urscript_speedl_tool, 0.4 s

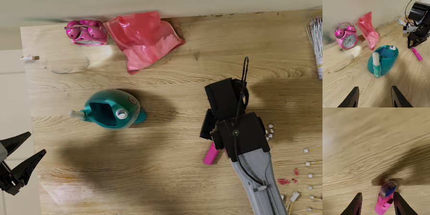R 102 781 -156, -4 98 -18, 96 -1 -29, 48. L -295 627 -165, 69 47 54, 70 -24 -67, 48. Camera 809, -5 99 -13, 100 5 0

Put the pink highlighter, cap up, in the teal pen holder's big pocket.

speedl(in_tool([0.007, 0.000, 0.038, 0.01, 0.00, 0.00]), a=5) # right
rq_move(121) # right
speedl(in_tool([0.000, 0.000, 0.000, 0.00, 0.00, 0.00]), a=5) # left
rq_move(121) # left
